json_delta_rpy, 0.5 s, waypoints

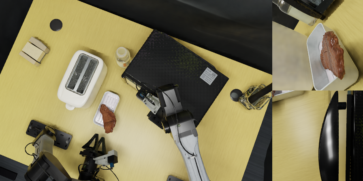R 275 -59 236, 6 29 -95, 97 -26 -1, 42. L 78 108 98, 95 9 -31, -21 -57 -80, 44. Camera 229 2 1216, 8 3 -100, 37 -93 0

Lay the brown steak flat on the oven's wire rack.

{"right": {"position": {"x": -1.1, "y": 7.7, "z": 8.8}, "rotation": {"roll": 1.9, "pitch": -0.8, "yaw": 1.4}}, "left": {"position": {"x": -13.2, "y": -17.8, "z": -7.5}, "rotation": {"roll": -1.9, "pitch": -2.3, "yaw": -2.5}}}
